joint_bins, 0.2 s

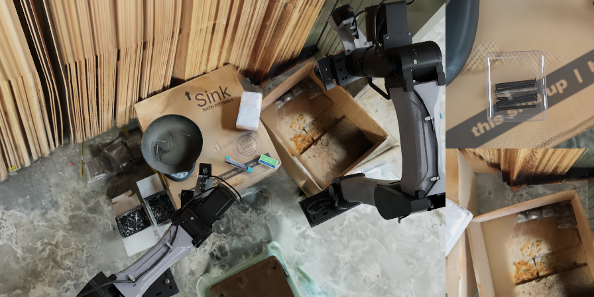R joints -13 76 100 -83 -6 -11, 280 -355 515, 50 0 -86, 0 -100 -1, 92. L joints -69 87 47 -28 -18 -37, 168 37 249, 43 -20 -88, -48 -88 -4, 68. Camera 34 40 1243, 23 -10 -97, -42 -91 0

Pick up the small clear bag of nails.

128 128 128 128 128 128 255 130 138 127 139 129 129 186
